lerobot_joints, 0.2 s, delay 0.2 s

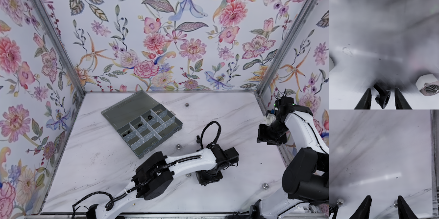R joints -18 93 78 -67 -2 -3, 303 -396 138, 13 0 -99, -26 -97 -3, 40. L joints -68 142 122 -71 1 -81, 176 -139 13, -1 1 -100, 22 -98 -1, 35. Camera -124 40 870, 64 0 -76, -1 -100 -1
{"right_j1.pos": -17.8, "right_j2.pos": 93.3, "right_j3.pos": 78.1, "right_j4.pos": -67.2, "right_j5.pos": -1.7, "right_j6.pos": -3.2, "right_grip.pos": 43, "left_j1.pos": -68.3, "left_j2.pos": 142.3, "left_j3.pos": 122.1, "left_j4.pos": -70.6, "left_j5.pos": 1.3, "left_j6.pos": -80.7, "left_grip.pos": 38}

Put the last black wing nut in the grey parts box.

{"right_j1.pos": -17.8, "right_j2.pos": 93.3, "right_j3.pos": 78.1, "right_j4.pos": -67.2, "right_j5.pos": -1.7, "right_j6.pos": -3.2, "right_grip.pos": 42, "left_j1.pos": -68.5, "left_j2.pos": 142.5, "left_j3.pos": 123.1, "left_j4.pos": -71.1, "left_j5.pos": 1.0, "left_j6.pos": -80.9, "left_grip.pos": 0}
